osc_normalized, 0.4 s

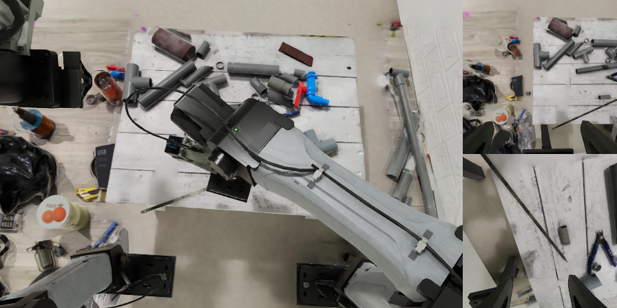R 195 12 138, 8 7 -99, 97 -22 7, 58. L 275 268 306, 47 -2 -88, 0 -100 2, 92. Camera 55 0 721, 28 3 -96, 5 -100 -1

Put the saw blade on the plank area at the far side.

[-0.057, 0.235, -0.177, -0.074, 0.041, 0.292, -0.10, 0.000, 0.000, 0.000, 0.000, 0.000, 0.000, -1.00]
